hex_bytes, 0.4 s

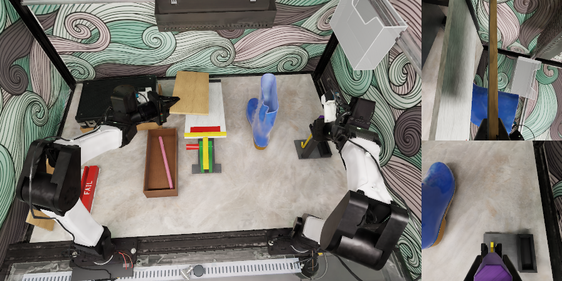R 353 679 474, -5 71 70, 100 0 7, 20. L -120 647 556, 77 23 60, 8 -96 26, 8. Camera 853, 0 85 52, 100 1 0

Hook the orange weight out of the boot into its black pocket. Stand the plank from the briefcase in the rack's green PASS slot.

87380C78A800800800FFF7EE9596138A983D8B6FFF
